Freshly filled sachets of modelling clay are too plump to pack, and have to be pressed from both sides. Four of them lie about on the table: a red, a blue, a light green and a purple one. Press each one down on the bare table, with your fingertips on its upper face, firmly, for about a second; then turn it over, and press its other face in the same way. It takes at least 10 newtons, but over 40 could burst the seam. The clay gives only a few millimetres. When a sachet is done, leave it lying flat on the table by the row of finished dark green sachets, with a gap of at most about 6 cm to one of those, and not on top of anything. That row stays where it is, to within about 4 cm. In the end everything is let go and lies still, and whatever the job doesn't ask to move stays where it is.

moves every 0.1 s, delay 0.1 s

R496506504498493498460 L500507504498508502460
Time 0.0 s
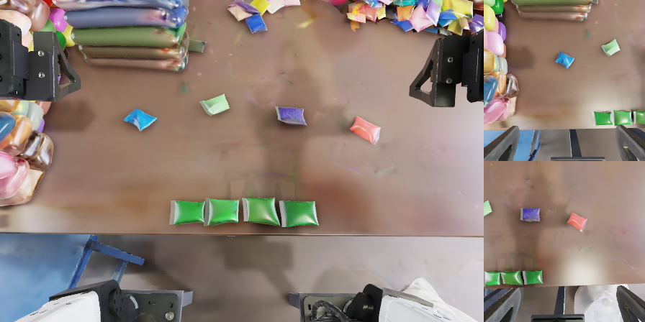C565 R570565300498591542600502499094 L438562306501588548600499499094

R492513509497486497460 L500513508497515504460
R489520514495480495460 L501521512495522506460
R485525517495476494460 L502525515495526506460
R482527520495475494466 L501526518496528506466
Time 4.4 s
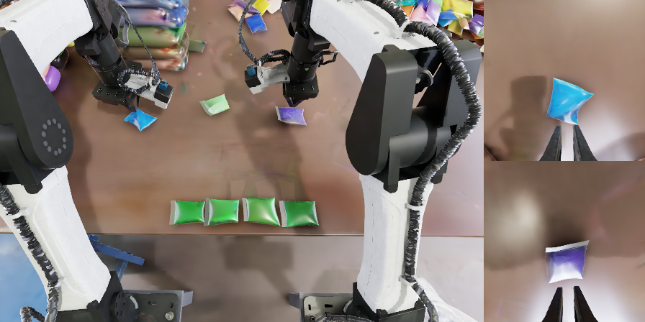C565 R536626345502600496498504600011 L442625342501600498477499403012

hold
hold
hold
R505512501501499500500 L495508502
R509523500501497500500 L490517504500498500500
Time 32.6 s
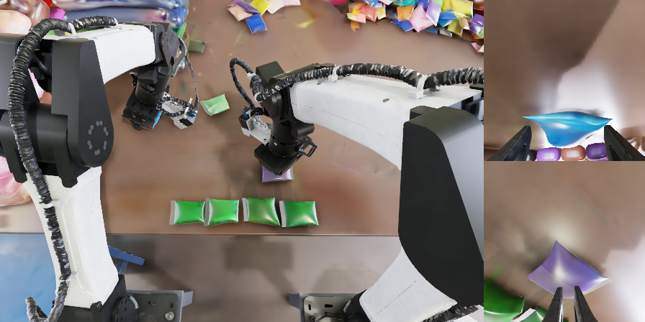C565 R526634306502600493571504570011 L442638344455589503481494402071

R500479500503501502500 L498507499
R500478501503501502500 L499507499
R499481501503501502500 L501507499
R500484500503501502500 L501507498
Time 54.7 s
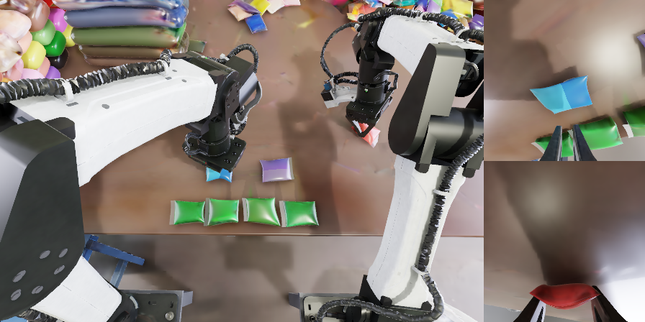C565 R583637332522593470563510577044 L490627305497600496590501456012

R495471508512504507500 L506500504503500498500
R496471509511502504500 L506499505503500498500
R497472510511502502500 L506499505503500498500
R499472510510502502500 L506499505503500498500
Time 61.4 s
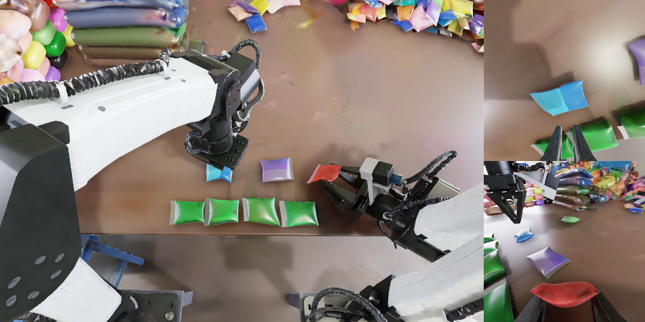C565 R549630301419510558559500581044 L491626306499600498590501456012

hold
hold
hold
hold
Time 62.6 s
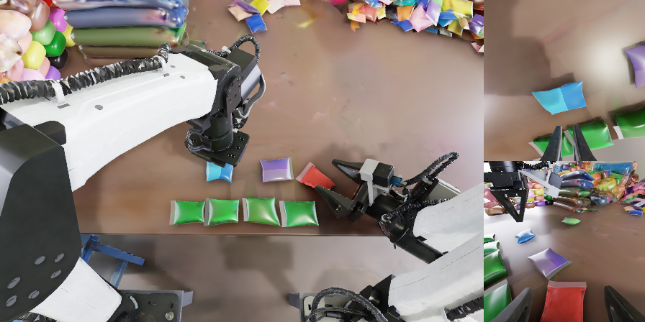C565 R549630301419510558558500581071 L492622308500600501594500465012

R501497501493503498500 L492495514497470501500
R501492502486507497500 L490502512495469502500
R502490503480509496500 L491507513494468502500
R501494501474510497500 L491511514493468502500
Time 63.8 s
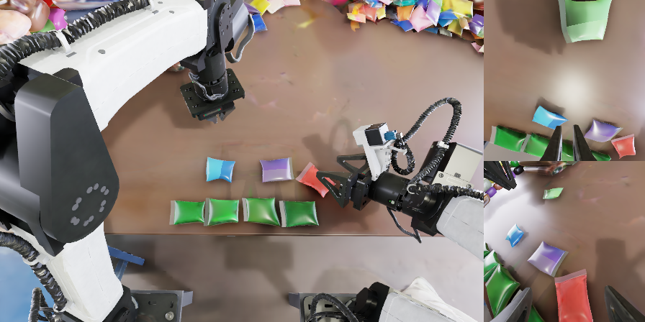C565 R549624301435554553574532559071 L489615328502600504587496549012

R503504494470508488500 L491521518493468502500
R505503494471508486500 L490522517493468502500
R505503494472507484500 L489523516493468502500
R506503494473507482500 L489524516492468502500
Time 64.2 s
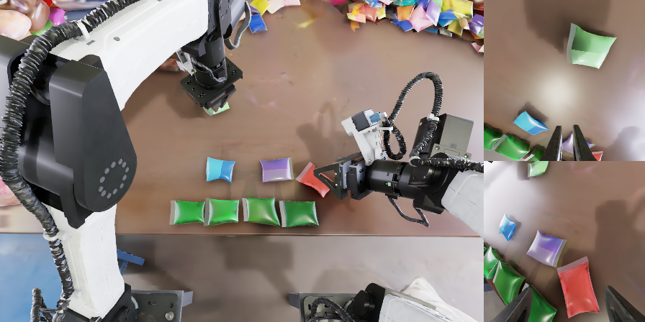C565 R548623301443573539580537547071 L488615335502600505569496572012

R507506494473506480500 L489525516492468502500
R508508492474506479500 L490526515492468502500
R509507493476506477500 L490527512492468502500
R510506493479505476500 L490527510492469502500
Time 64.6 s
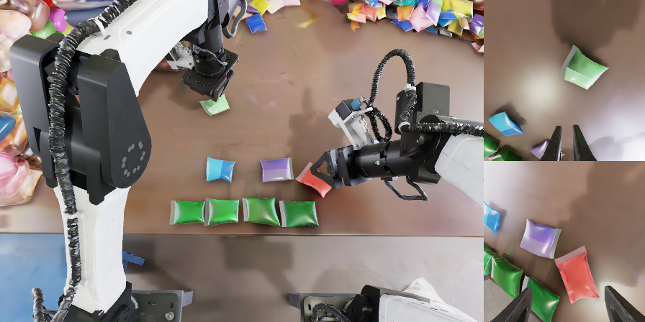C565 R548624300458588520586533538071 L487617342502600505545495589012

R511504494484505481500 L491526504492476502500
R512503494487505481500 L490526503492478502500
R511502495489504482500 L491527502492480502500
R508501497490503482500 L491527504492480502500
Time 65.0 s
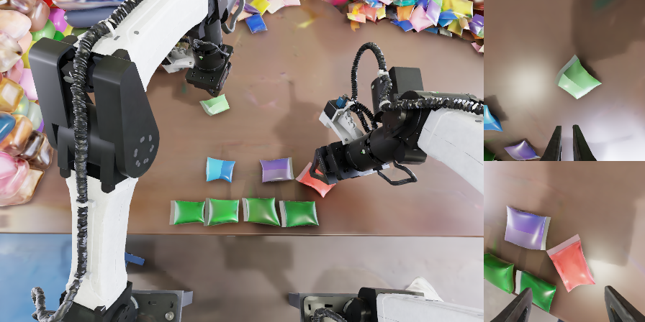C565 R548625299473596508591523533071 L487617346502600505525495597012

R508500499492503485500 L491527501492484502500
R510500499493503484500 L491527500492484502500
R510499499493502483500 L491527499492483502500
R508499500493501481500 L492527502492481502500
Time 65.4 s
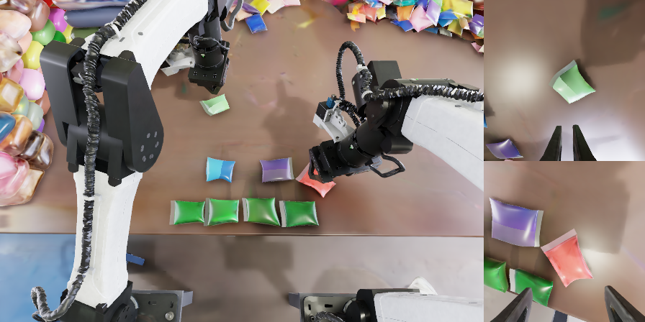C565 R549625299483599501593515532071 L486618348502600505511495599012

R508499500494501483500 L492528501492484502500
R509499499496502487500 L492528498492488502500
R510498499498503490500 L491527493491493502500
R509497500499502493500 L492525493491495502500
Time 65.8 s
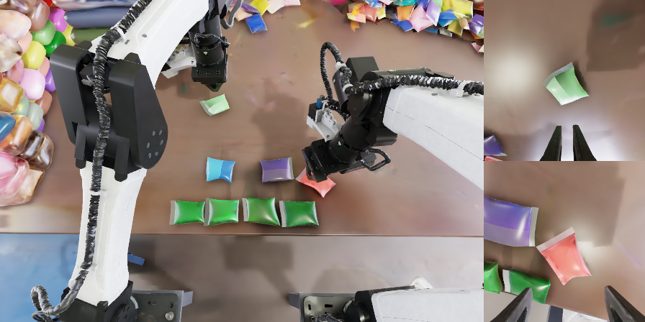C565 R549626298493600496594508533071 L487619349502600505500495600012

R507497500499502494500 L492525493492497503500
R506496500499501495500 L492525494492497503500
R504497501499501496500 L493523494493498502500
R503498501500501497500 L495516495495499502500
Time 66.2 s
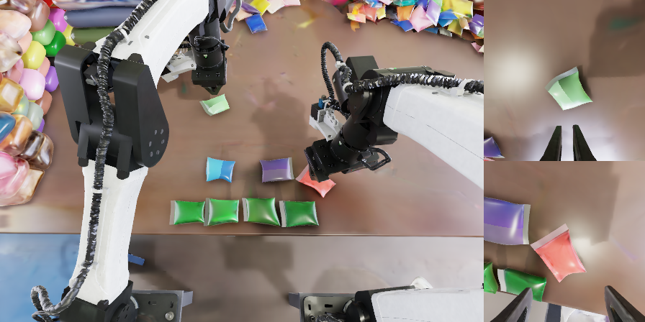C565 R550625299497600496595505532071 L485624349501600500497500600012

L497507496497500501500
L499503496
L500502497
L500502498
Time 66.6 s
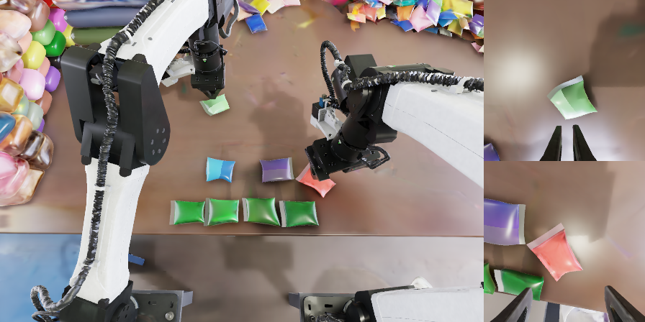C565 R551625299498600496595503531071 L485625348500600499497501600012

L500502498
hold
hold
hold
R495506500500500500460 L504512505
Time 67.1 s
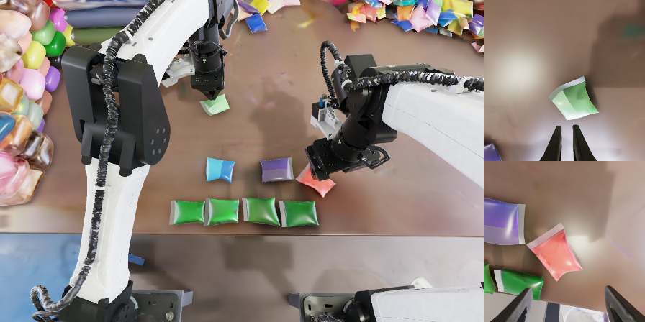C565 R551625299498600496595503531071 L484625348500600498497502600012

R492512500500500500460 L508522511
R489517501500500500460 L508524511
R489522502500500501479 L507518511
R493523503501501501489 L505506510505500499500
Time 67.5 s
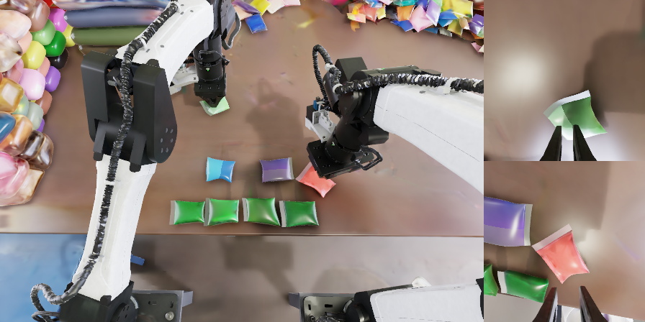C565 R548628298499600493595503532012 L484634348498600492497508600012

R496522504 L505505511506500498500
R498520505503501501500 L505509510506500499500
R498518506503501501500 L504511509505500499500
R498517505503500501500 L504518507503500499500
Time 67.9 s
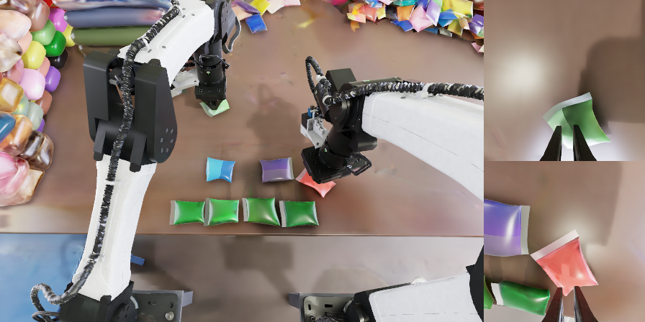C565 R547633298499600493595503531011 L484635348498600493497507600012

R499516503 L503525506502500500500
R499516500501500501500 L502536502500500500500
R499516499 L501547499498500501500
R500517497499500500500 L500561495495500502500
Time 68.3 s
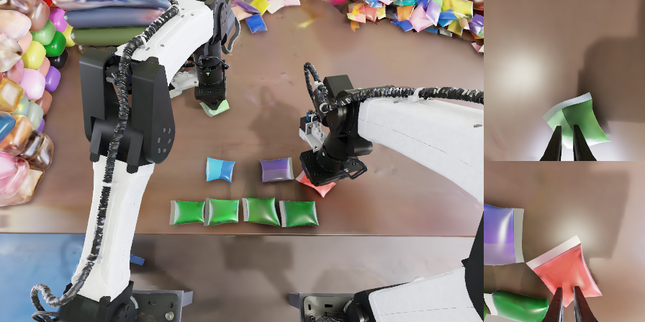C565 R547636297499600493595503531011 L484635348499600495497505600012

R500519494498500500500 L499575491491500503500
R500517495 L499573491491500503500
R500516495 L499572491491500503500
R500516494 L499572491491500503500
R500516494 L499572491491500503500
R500516494 L499572491491500503500
R500516494 L499572491491500503500
R500516494 L498572491491500503500
R500516494 L498572491491500503500
R500516494 L499572491491500503500
R500516494 L499572491491501503500
R500516494 L499572491491501503500
R500516494 L499571491491500503500
R500516494 L499571491491500503500
R500500500500500500500 L500500500500500500500
hold
L501499501
L502500501
R500503500 L502505500
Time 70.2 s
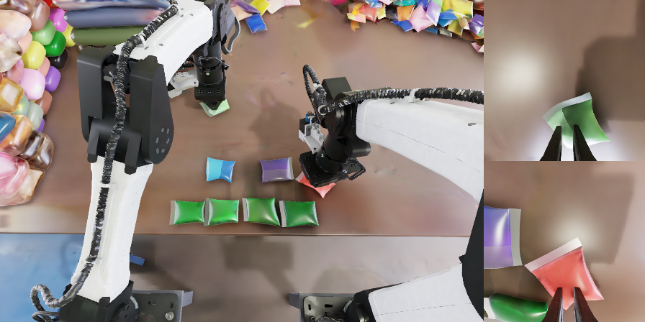C565 R547636297499600493595503531011 L484635348499600495497505600012

R500505499499500500500 L502511499498500501500
R500508497 L501517498
R501511496498500500500 L501522496497500501500
R501514494 L500528495496500501500
R501517492496500499500 L500534493495500502500
R501520491496500499500 L499541492494500502500
R502522489495500499500 L499548490492500502500
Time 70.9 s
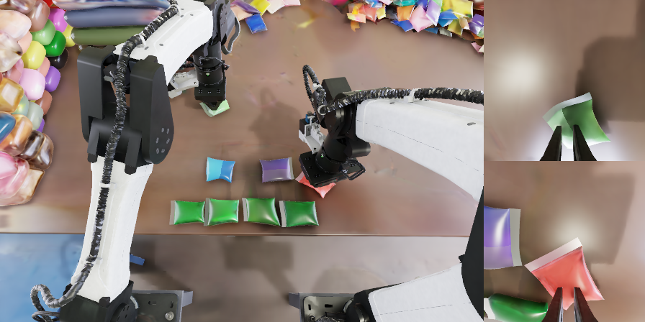C565 R547636297500600493595503532011 L484635348499600495497505600012

R502525487494500500500 L498552489492500503500
R502527485493500500500 L498557488491500503500
R502527485493500500500 L498557488491500503500
R502527485493500499500 L498556488491500503500
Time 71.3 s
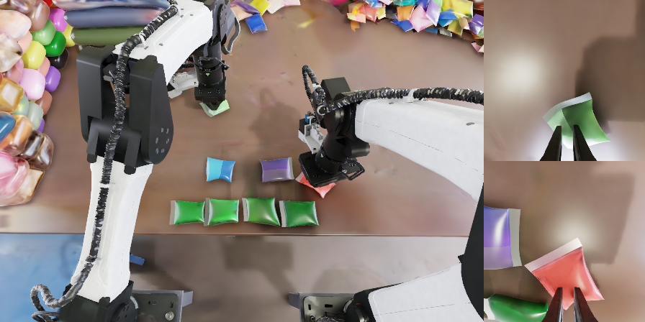C565 R547636297500600493595503532011 L484635348499600495497505600012

R502527485493500500500 L498557488491500503500
R502527484493500500500 L498557488491500503500
R502527484493500500500 L498557488491500503500
R502527485493500500500 L498556488491500503500
R502526486493500500500 L498557488491500503500
R502526485493500500500 L498557488491500503500
R502527484493500500500 L498556488491500503500
R502527484493500500500 L498556488491500503500
R502519489495500500500 L499542492493500502500
R501511494497500500500 L500528496495500501500
R501506496498500500500 L501516498497500501500
R500501499499500501500 L502507499498501501500
R500497500500500501500 L503499500499501500500
R500496501 L502496501
R500481501502500502500 L502484501501500500500
R500466501504500502500 L502471501503501499500
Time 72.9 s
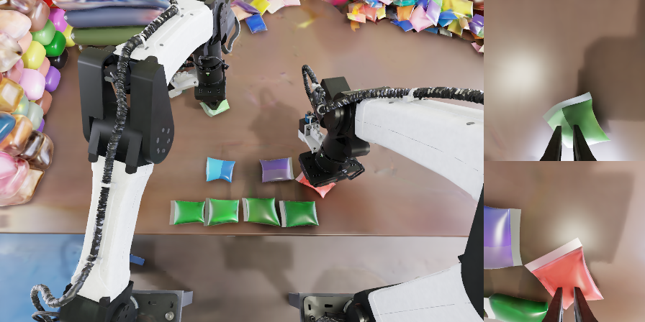C565 R547636297500600492595503532011 L484635348499600494497506600012

R500468501504500502500 L503473501504501499500
R500474500504500502500 L503475504505500499500
R500487497 L504477505505501499500
R501493496 L503477506506500499500
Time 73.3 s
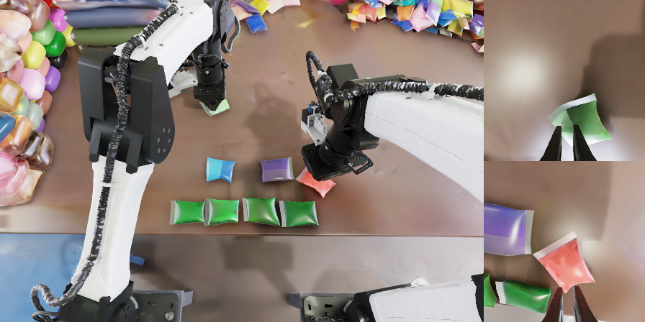C565 R547629298499600495595502532011 L484634346498600492497508600012

R500494498 L503477507506500499500
R500494499 L503478507506500498500
R499494500 L503478507506500499500
R500495501 L502481506505500499500
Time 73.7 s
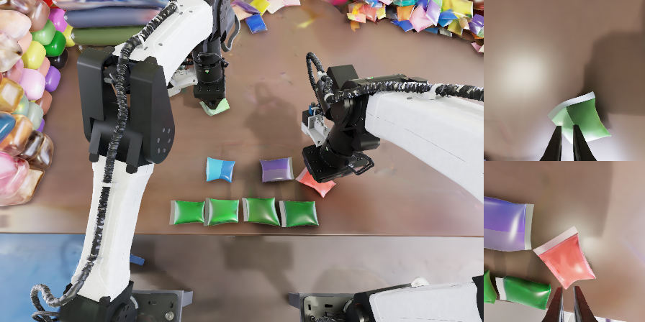C565 R547629297500600495595502532011 L484632347498600493497507600012

R500497501 L501484504504500499500
L500489502
L500495501
hold
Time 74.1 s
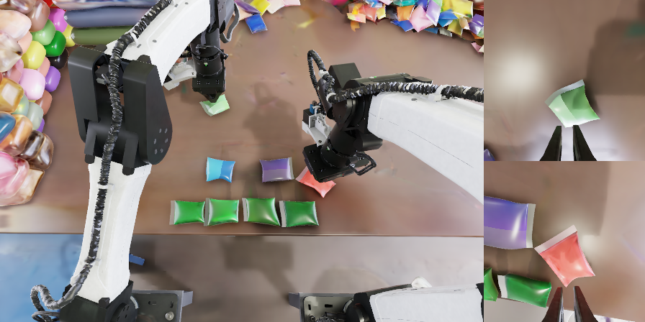C565 R547628297499600496595502532011 L485627348500600498497502600012

L499504500
L500505500
L500505500
L499505500
L500505500
L500505500
L500505500
L500505500
R504487504503503501540 L500506501500496493540
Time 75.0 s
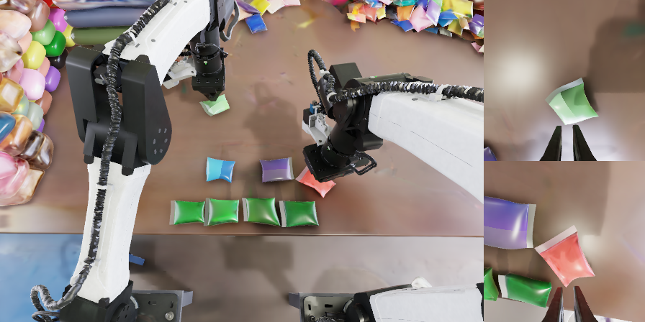C565 R547628297499600496595502532011 L485627348500600498497502600012

R509475508505505502540 L501507502502493485540
R513464511508507502540 L504511502503490478540
R514461511508507502521 L506505509507488473521
R513463507506506502511 L509498519512487470511
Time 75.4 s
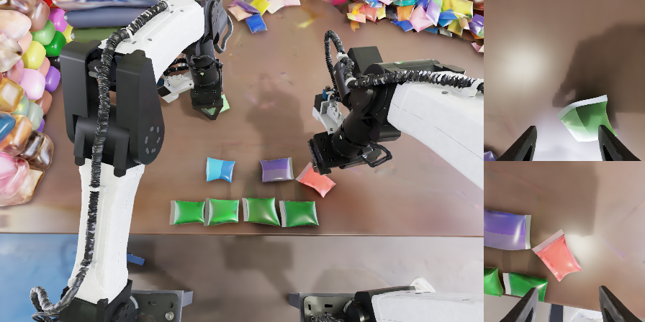C565 R551618302497600505597502526070 L483634344511599492489510599071

R513465506505506502500 L513497522514487468500
R512468505505506502500 L515500519512490472500
R510472504504505502500 L515501518511493477500
R508477503503504502500 L515500516510495482500
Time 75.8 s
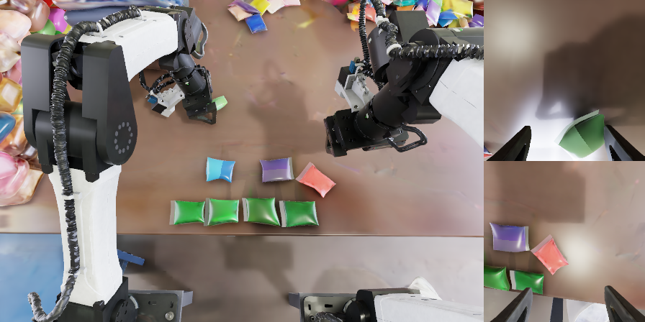C565 R555606305496599513598502519071 L483638346532595500478507597071

R504486501501502502500 L513497512508497487500
R503489501501502502500 L511500508506499490500
R503490501502502501500 L508502506505500493500
R503488503503502501500 L506504504504500494500
